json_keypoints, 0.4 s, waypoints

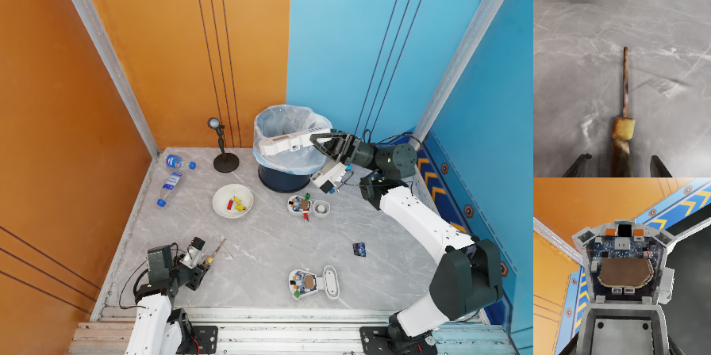R 330 -43 475, 9 93 35, -82 -12 55, 54. L 208 277 34, 61 -33 -72, -48 -88 -1, 45. Camera -123 51 882, 63 1 -77, 1 -100 -1
{"right": {"points": [319.2, -154.4, 433.0, 360.8, -38.0, 454.5, 300.0, -47.1, 495.2]}, "left": {"points": [135.1, 315.9, 120.8, 192.3, 248.0, 33.6, 224.0, 305.2, 34.4]}}

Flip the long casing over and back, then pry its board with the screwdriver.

{"right": {"points": [369.2, -105.0, 307.8, 392.8, 12.2, 288.7, 391.5, 13.3, 321.1]}, "left": {"points": [136.1, 316.1, 98.5, 194.2, 250.5, 11.0, 223.5, 304.6, 11.5]}}
